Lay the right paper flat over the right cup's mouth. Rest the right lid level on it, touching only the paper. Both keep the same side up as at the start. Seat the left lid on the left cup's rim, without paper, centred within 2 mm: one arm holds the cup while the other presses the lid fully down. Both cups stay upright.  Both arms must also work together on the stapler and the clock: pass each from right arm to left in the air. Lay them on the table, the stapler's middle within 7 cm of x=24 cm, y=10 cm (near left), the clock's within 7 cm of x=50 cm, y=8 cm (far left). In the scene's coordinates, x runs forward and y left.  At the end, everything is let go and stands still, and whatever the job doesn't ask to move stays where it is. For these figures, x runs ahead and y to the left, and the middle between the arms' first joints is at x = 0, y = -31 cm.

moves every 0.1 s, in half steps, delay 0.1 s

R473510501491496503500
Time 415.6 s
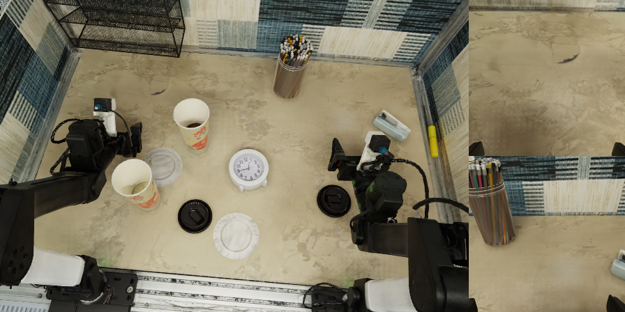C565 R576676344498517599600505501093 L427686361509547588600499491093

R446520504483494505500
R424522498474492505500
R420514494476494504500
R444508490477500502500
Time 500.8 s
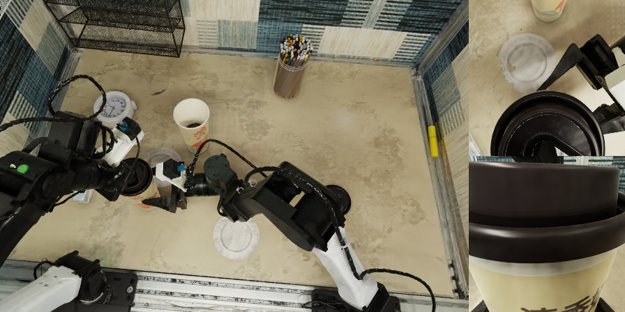C565 R447682314400502495495501600072 L446661315528588538582499443000

L480558464477496514500
L476566454471496516500
L472574444466496519500
L470574443464498518500
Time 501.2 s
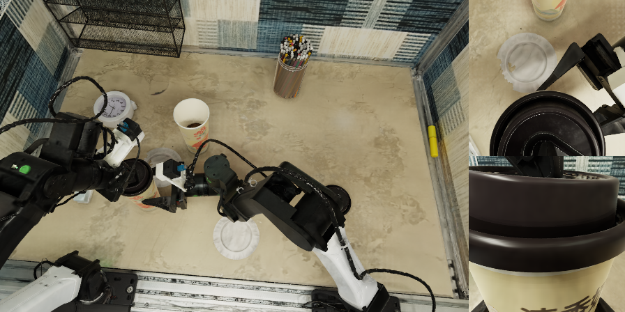C565 R447682314400502495495501600072 L446662315527589537582499443000

L469572438463498519500
L469568438464498518500
L470568440464498518500
L478548457476498512500
L488528476487498507500
L496506493500500503500
L503488511510500499500
L501454510507498499500
L500414508506498500500
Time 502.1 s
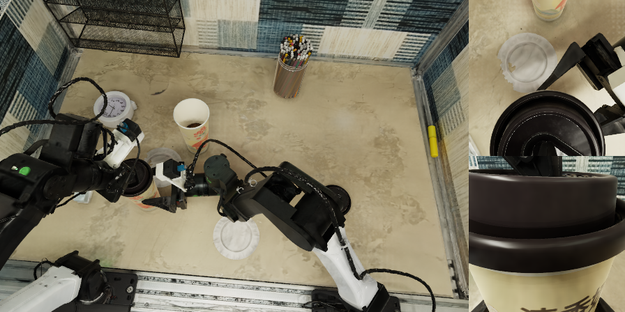C565 R447682314400502495495501600072 L446661315528588539582499443000

L498422507
L496462498
L492512486493498504500
L492522486490498504500
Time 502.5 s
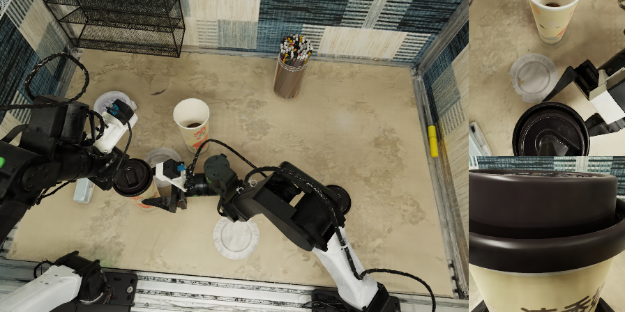C565 R447682314400502495495501600072 L446649317529585543582500443000

L495518491493498504500
L496516493496498504500
L496514496
L497510497
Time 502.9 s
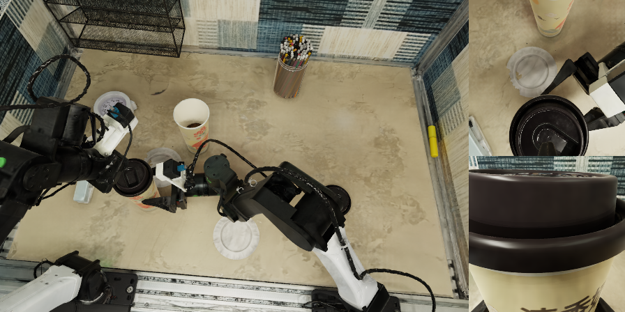C565 R447682314400502495495501600072 L446651316528587541583500444000

L497504500
hold
hold
hold
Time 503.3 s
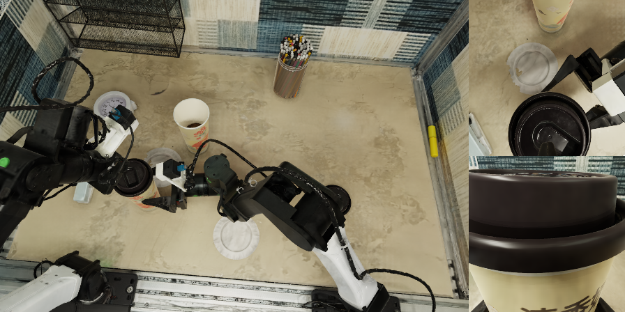C565 R447682314400502495495501600072 L445651316527587540583500444000

hold
hold
R500500500500500500515 L501498501501502499534
R500500500500500500515 L501498501501502499534
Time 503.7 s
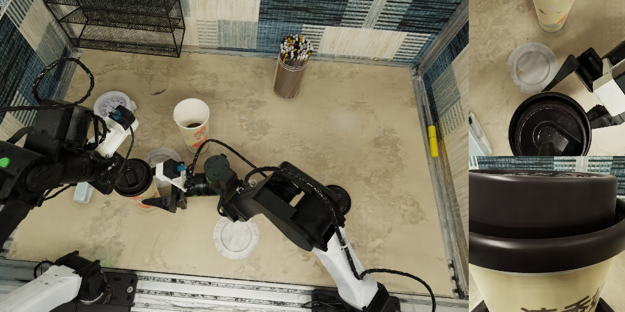C565 R447682314400502495495502600077 L445651316527587540583500444011

R499498501500500500510 L501498501501502499522
R499492501
R499492501
R497490503
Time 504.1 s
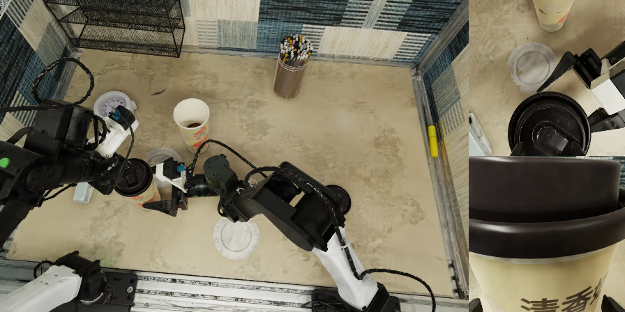C565 R447683314400503495495503600086 L446651316527587541583500444033

R499490501
R499490501
R517488503
R535486505
R559482501
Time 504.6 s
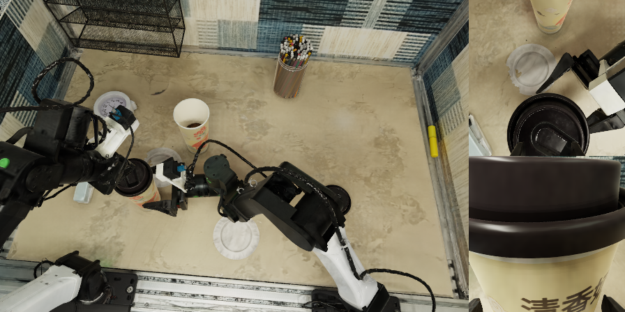C565 R449684314400504495495503600086 L446651316528587541582500443033

R575476503
R583474503504498504500 L520492498499504499500
R586474501506496503500 L541482497500510497500
R576480496504496502500 L551478498500512497500
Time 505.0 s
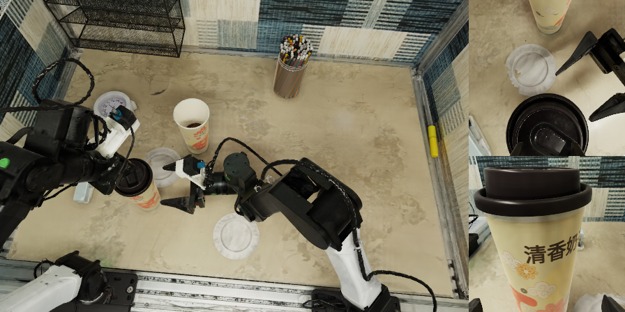C565 R462681316400504498498504600086 L448651315529587539580500440033

R576490499503498494500 L559470499502512496500
R578500500500500489500 L562466496502510496500
R583510503499504482500 L570464492502512496500
R559514501498502486500 L548472498503506497500
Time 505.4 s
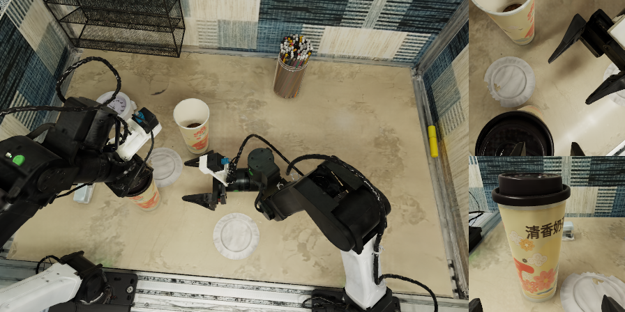C565 R475679318400507501502503600086 L460647313536586535572498431033

R559524499493504481500 L548494498500506500500
R568534499491504479500 L555512497500508503500
R582538496488506476500 L574522496498512504500
R589534501489510474500 L574536496500512506500
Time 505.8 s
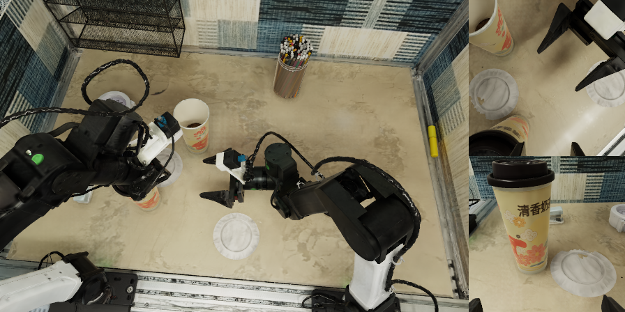C565 R486680321401516507508504600086 L470649310540587530565497424033

R586536495488510476500 L566548500500510506500
R582540485485508476500 L559558499500510508500
R584544484484508477500 L552568500500508508500
R584544481484508477500 L550572497500508508500
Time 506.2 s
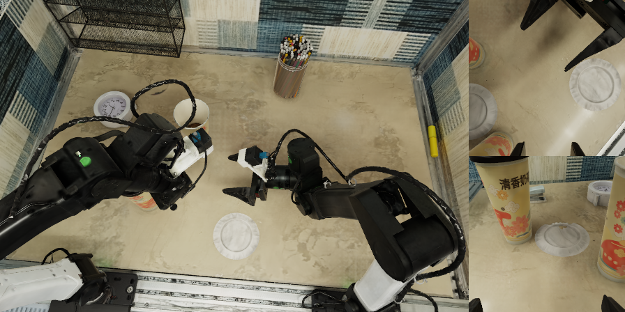C565 R500682323405526516518505598086 L480658307539589524557497418033

R583542479485508478500 L545574498500508508500
R583538476483508480500 L543576495500508508500
R584538475483510480500 L538578494501508510500
R583538474482510481500 L534580492501508510500
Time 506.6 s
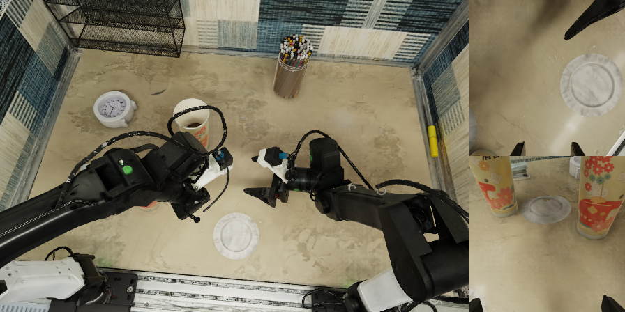C565 R514685324410536524528505596086 L486670304536592519551498414033

R584536469482512481500 L527576494501506510500
R586536468482512481500 L524570493501504507500
R584534467482514481500 L519564493501504507500
R584534467483514480500 L517554492501504507500
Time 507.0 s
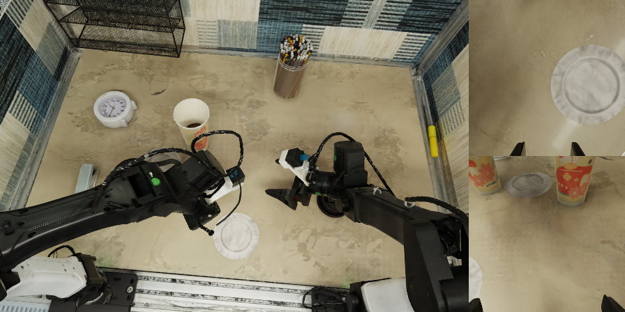C565 R529686323416544532538505592086 L489682301532593515546498411033

R584534464481514480500 L517546492501504507500
R587534464481516480500 L516542488503504506500
R557530465483508485500 L510532493
R556522466485508487500 L501522499
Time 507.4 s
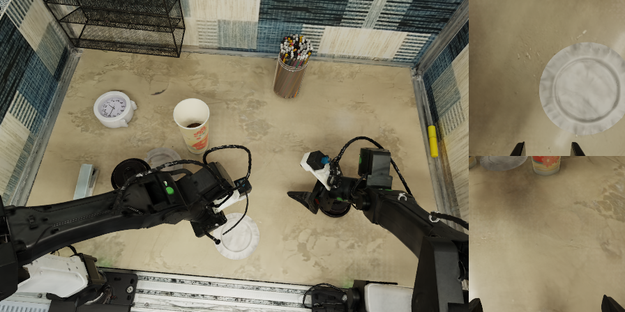C565 R543689322425554539549504587086 L492688298532594513542498409033

R563518468486510486500 L500512506
R580514468486516483500 L497508506501496504500
R559508475489510488500 L496510504500496506500
R554506470489508488500 L494510503500496506500
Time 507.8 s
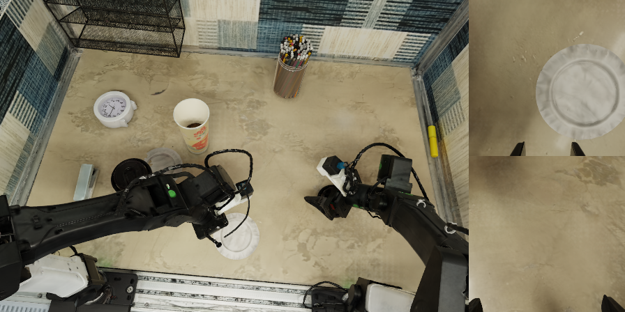C565 R555690319434561544557502582086 L493689298532594514542499409033

R560506467488510487500 L494508503500496506500
R576502464488514484500 L496504501
R553500472489508488500
R542502466488506490500
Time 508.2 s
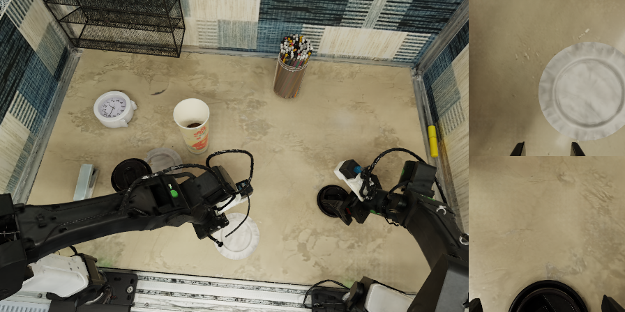C565 R567690316444567549565499576086 L492690299530594515544500410033

R535504461486504494500
R538502458486506494500
R532500464487506495500
R516498471490502498500
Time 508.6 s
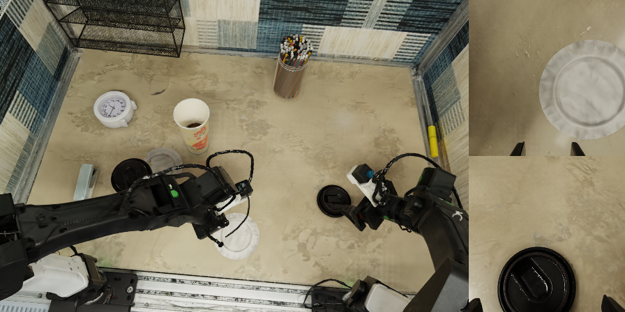C565 R574690312450572549568497573086 L492690299530594514544500410033

R508498470490500501500
R503498472491500503500 L503498503
R503498472491500503500 L503498503
R502496473490500504500 L503496503
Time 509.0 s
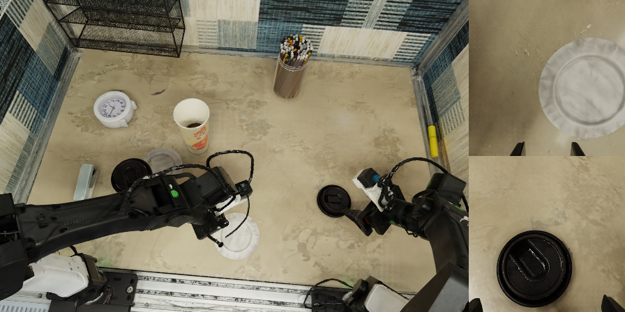C565 R576690310453573549569496572086 L492690299529595514544500410033

R502498473490500504500 L503496503
R501498475491500505500 L503496503
R499496476491500505500
R495496480493500507500
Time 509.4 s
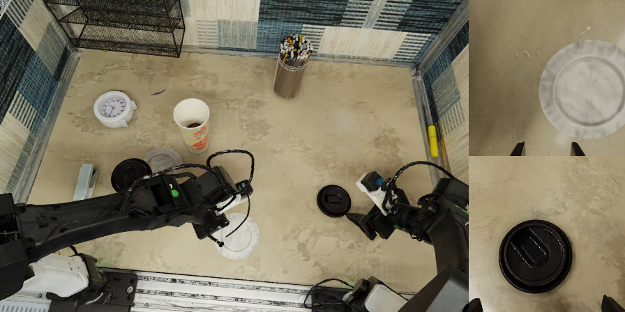C565 R578690307454575548570496572086 L492690299530594514544500410033

R492496486493500507500
R492496488493500507500
R490496490494500506500
R490498490494500506500
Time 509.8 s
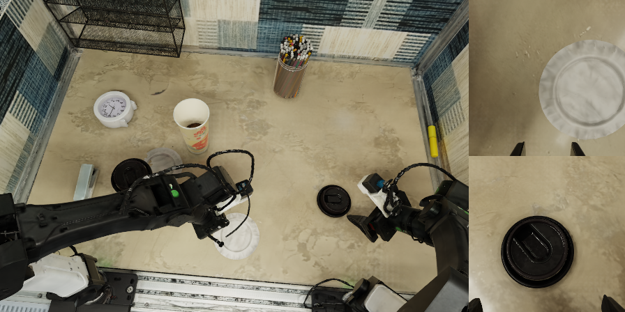C565 R578690307454575548570497571086 L492690299530594514544500410033

R492498491496500507500
R492498491494500508500
R493498496496498507500
R496500498
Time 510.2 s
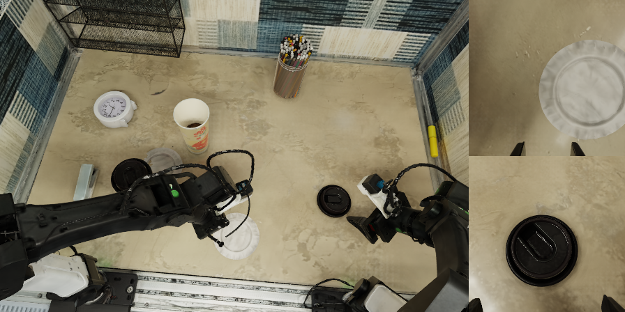C565 R578689305453575547570499571086 L492690299530594514544500410033

R496502498
R496502498
hold
hold
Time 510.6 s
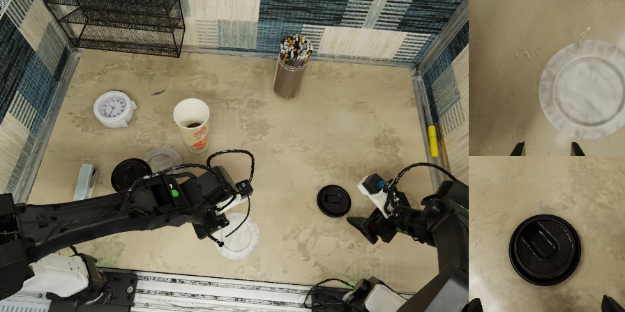C565 R578690305452575545569501572086 L492690299530594514544500410033

hold
hold
hold
R496508504 L504516504
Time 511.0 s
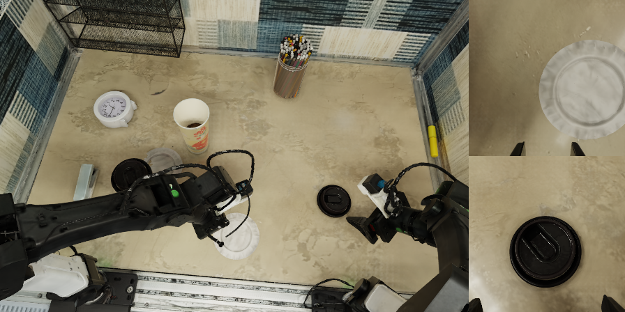C565 R577689305452575546569501572086 L492690299530594514544500410033

R493514510 L510530510
R488524514 L517552515
R484532515 L517568515
R481536515 L515572513
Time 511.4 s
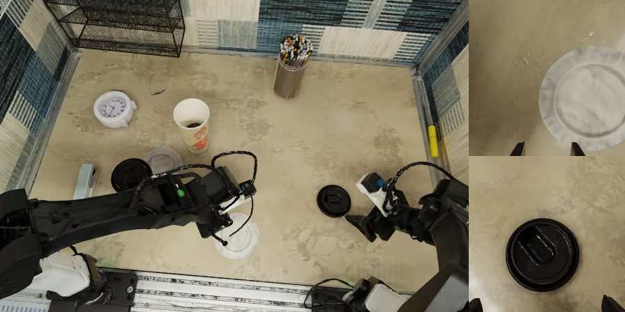C565 R576692307451574546569501573086 L495695301529594514543500410033

R484534518 L514570512
R487534521 L512558510
R488534522502506496500 L512550510
R488534522500506494500 L506534506
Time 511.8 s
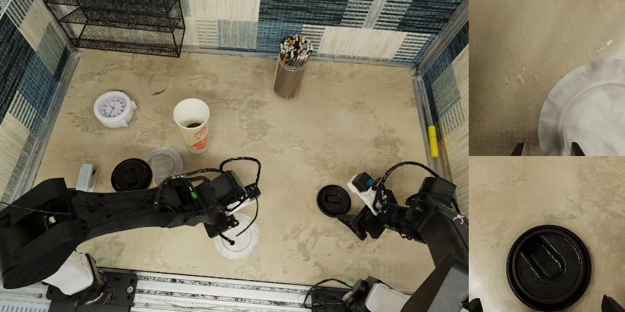C565 R573696309449574545568503573086 L497704302529595514543500410033

R491532520500506494500 L499524501
R498526518500506494500 L493516498
R501524516500506494500 L490516496
R498522513499504493500 L487516495
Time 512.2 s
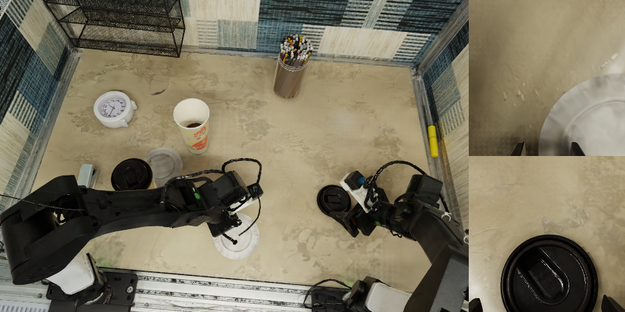C565 R571699311449573546569502572086 L499705303531594515543501410033

R498524510499504493500 L486518494
R497524508497504494500 L487514495
R498526507497504494500 L492510497
R498522507497504494500 L493508496
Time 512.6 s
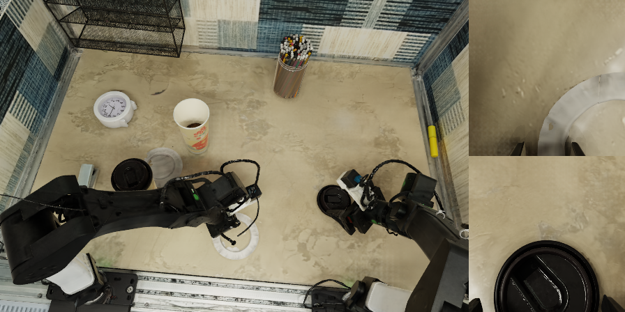C565 R569701313449573546569503572086 L498706303531594515543500410033

R501518504499504493500 L493508496
R504512504499504493500 L493508496
R504512502499504493500 L493506496
R504512499497502494500 L494506497
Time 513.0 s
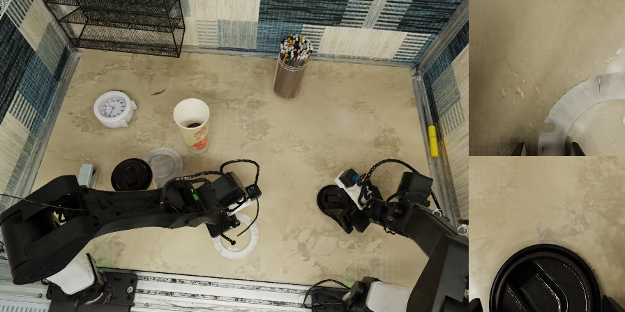C565 R569702314450573546569502572086 L498706303531594515543500410033

R504512499497502494500 L494506497
R503512497497502494500 L494506497
R503510497 L494506497
R501506499 L494506497
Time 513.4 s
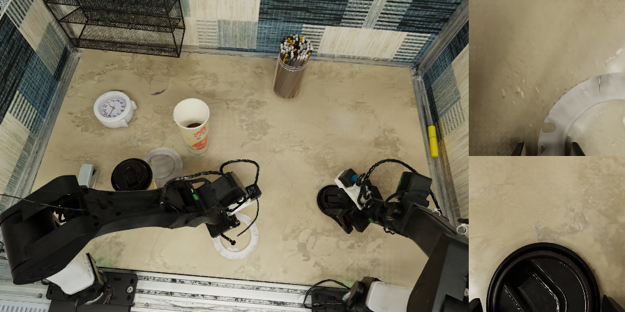C565 R569703313451574545570502572086 L498706303531594515543500410033

L494506497
L494506497
L494506497
L494506497
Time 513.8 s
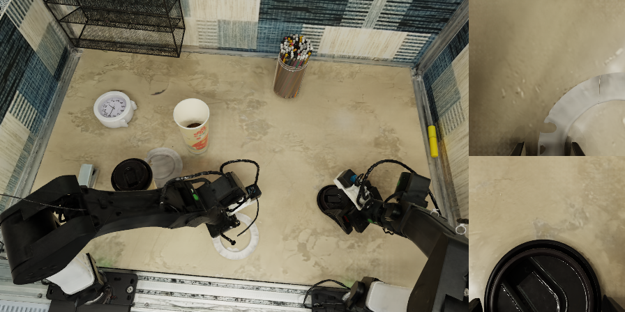C565 R569704313452575546570501571086 L498706303531594515543500410033

L494506497
R500498500500500500464 L494502497500500503472
R500498500500500500464 L494498497500500503472
R500498500500500500480 L491498503501498504487
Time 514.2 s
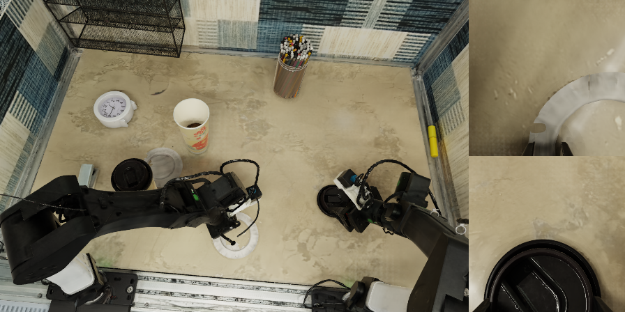C565 R569704313452575546570501571065 L499706302532594514543499410016

R500498500500500500486 L490500501501498504491
R500498500500500500486 L490500501501498504491
R500498500500500500486 L490500501501498504491
L490500501
L490500501
L490500501
L490500501
L493498501
L493498501
L493498501
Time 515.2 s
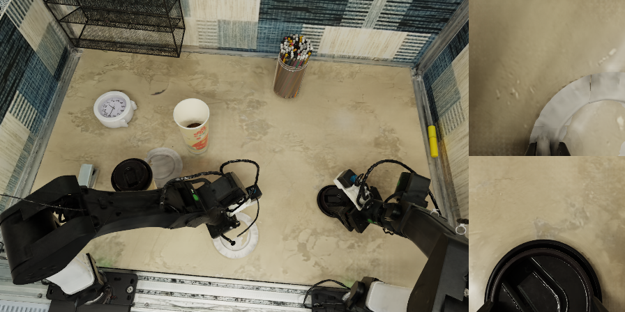C565 R569704313452575545570502571065 L499706302532594514543499410016

L493498501
L494498503
L496498501
hold
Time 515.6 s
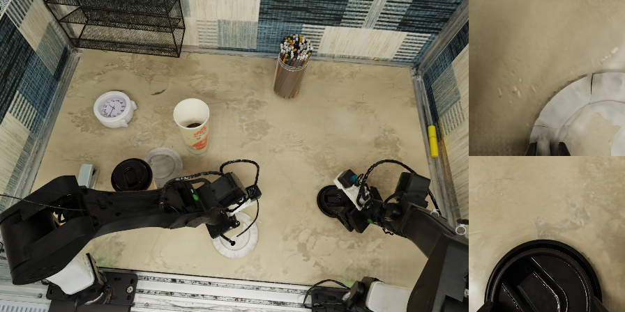C565 R569703313452575545570502571065 L498706302531594514543500410016

hold
hold
hold
hold
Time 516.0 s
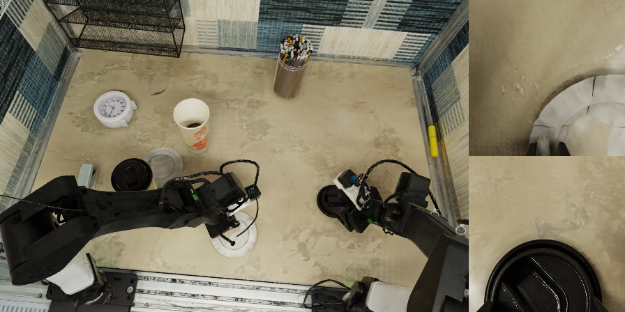C565 R569703313452575545570502571065 L498706302530594515543500410016

hold
L501486499
L501472499
L503448500
L513426502
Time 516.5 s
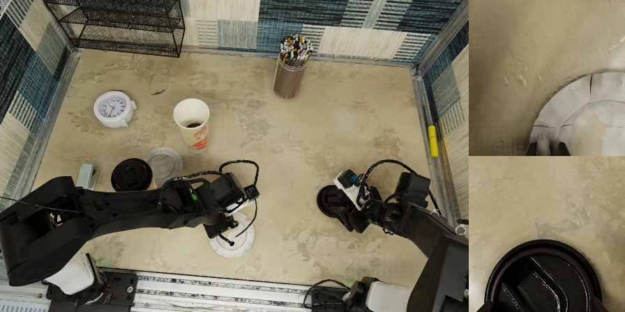C565 R569703313452575545570502571065 L494705302525596514544502410016

L527390505500502489490
L541360511502502482490
L541342517503502480490
L531338518500500483490
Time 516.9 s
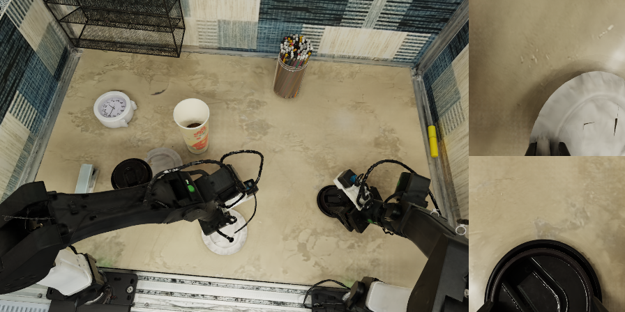C565 R569703313452575545570502571065 L494690303524596515544503410016

L512354544499496487490
L497368569497490491490
L488382586497490491490
L491392589495492491490
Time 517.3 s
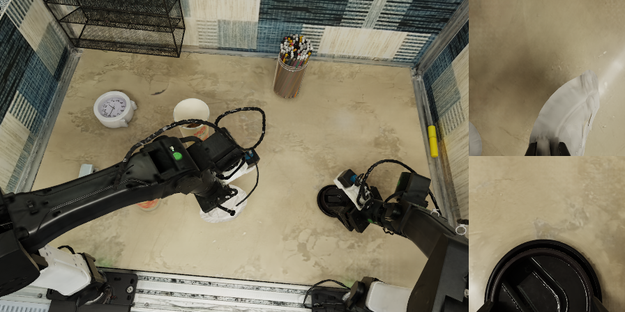C565 R569703313452575545570501571065 L492668314523595519552504415016

L491404586495496491490
L491404583493498490490
L493410573496502487490
L497418566498502483490
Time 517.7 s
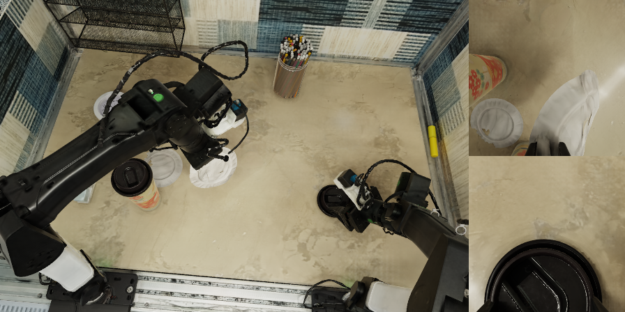C565 R569703313452575545570501571065 L486653330520596520559505419016

L499434551498504483490
L502446542499504484490
L514462526499506484490
L525476512500508483490
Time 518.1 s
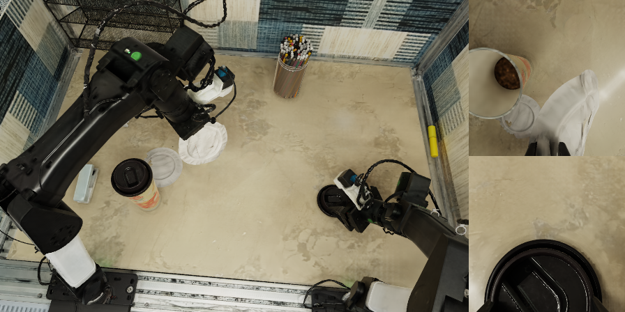C565 R569703313452575546570501571065 L480646337519596520561504421016

L534484506500510483490
L537484509502508482490
L538484514505508482490
L541482517506506480490
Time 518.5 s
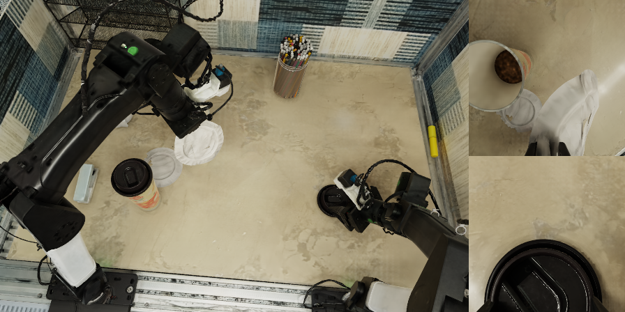C565 R569703313452575546570501571065 L480646336519597517560502420016

L536482515508506482490
L529484513507504485490
L520490509504502490490
L510494507503502494490
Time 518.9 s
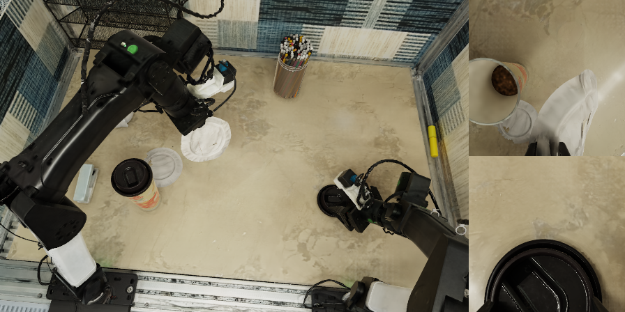C565 R569703313452575546570501571065 L484644338526595519559500419016

L504496504
hold
hold
hold
